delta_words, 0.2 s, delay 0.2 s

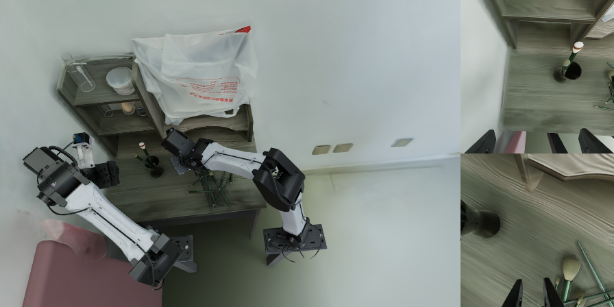R -188 858 425, -36 86 37, 81 8 59, 21. L -381 691 308, -9 83 56, 99 0 17, 77. Camera 965, -2 88 47, 100 2 0

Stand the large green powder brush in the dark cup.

R right 36 down 16 near 5 tipnear 14 cw 7 tipright 11 open 1 L right 0 tipaway 0 open 1
